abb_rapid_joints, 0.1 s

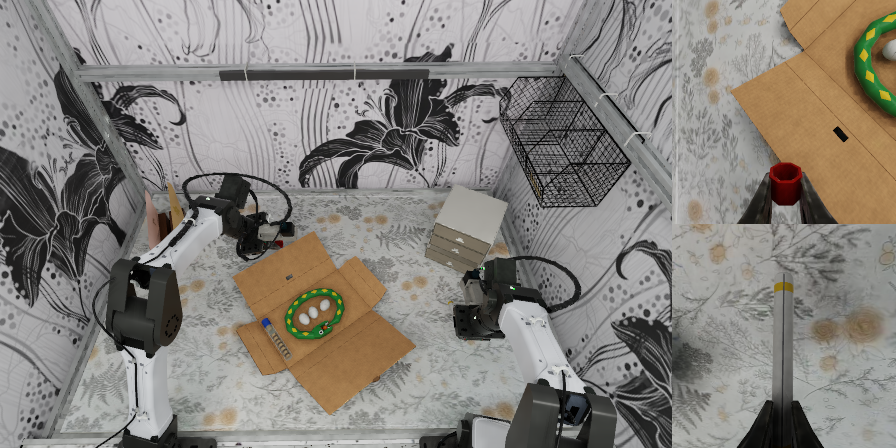R joints -12 73 47 -52 -9 -9, 239 -330 84, 23 11 -97, -1 -99 -12, 13. L joints -13 121 102 -48 30 78, 460 113 125, 23 -53 -81, -95 6 -31, 20. Camera -117 -38 910, 63 0 -78, -1 -100 0
T_ROB_R: MoveAbsJ [-11.7,73.3,47.1,-52.2,-9.1,-8.6], vmax, fine, tool0;
T_ROB_R: g_MoveTo 13.1;
T_ROB_L: MoveAbsJ [-13.2,120.7,102.0,-47.9,29.8,78.4], vmax, fine, tool0;
T_ROB_L: g_MoveTo 20.2;

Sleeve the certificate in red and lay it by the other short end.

T_ROB_R: MoveAbsJ [-4.1,71.8,50.8,-53.6,-17.7,-11.7], vmax, fine, tool0;
T_ROB_R: g_MoveTo 0.0;
T_ROB_L: MoveAbsJ [-16.3,114.6,92.6,-33.1,34.8,84.0], vmax, fine, tool0;
T_ROB_L: g_MoveTo 0.0;
